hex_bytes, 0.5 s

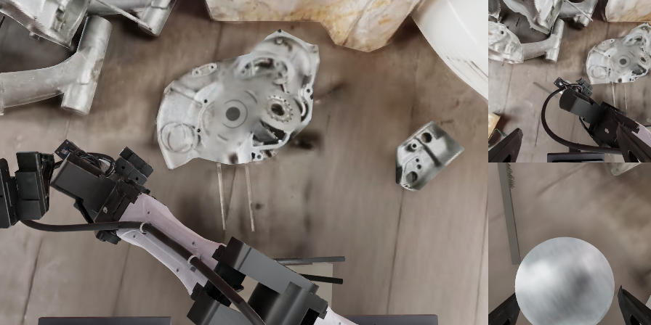R -236 820 87, -33 90 29, 65 -2 76, 91. L -252 463 67, 3 89 46, 100 -3 -1, 92. Camera 876, 2 99 15, 100 -2 0

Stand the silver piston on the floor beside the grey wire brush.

8827F55647F68057F3003800800800800800800000
